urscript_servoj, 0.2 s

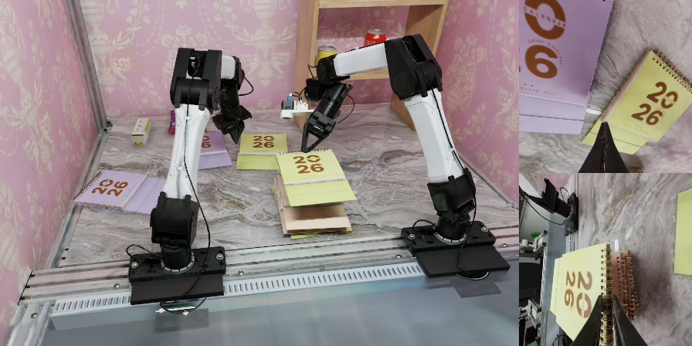R joints 28 125 101 -81 -46 -55, 277 -33 116, -48 55 -68, 80 -5 -60, 15. L joints -18 133 112 -59 4 -42, 463 141 55, 15 -12 -98, 38 -91 17, 0. Camera -635 224 657, 83 -12 -55, -14 -99 0
servoj([0.4827, 2.1783, 1.7606, -1.4129, -0.7948, -0.9591]) # right
rq_move(214) # right
servoj([-0.3206, 2.3159, 1.9492, -1.0353, 0.0785, -0.7403]) # left
rq_move(255) # left

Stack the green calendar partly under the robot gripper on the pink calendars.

servoj([0.4881, 2.2179, 1.7177, -1.3294, -0.8290, -0.9926]) # right
rq_move(255) # right
servoj([-0.3263, 2.3293, 1.9623, -1.0384, 0.0326, -0.7976]) # left
